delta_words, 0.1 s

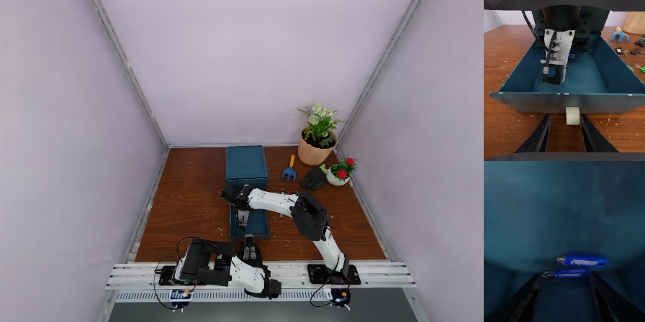R 12 840 410, 5 92 39, -99 1 11, 62. L 22 834 227, -5 43 90, 100 0 6, 44. Camera 867, 0 76 65, 100 1 0

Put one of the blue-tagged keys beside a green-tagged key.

R up 23 near 2 tipaway 1 tipleft 1 close 3 L right 0 tipaway 0 open 1
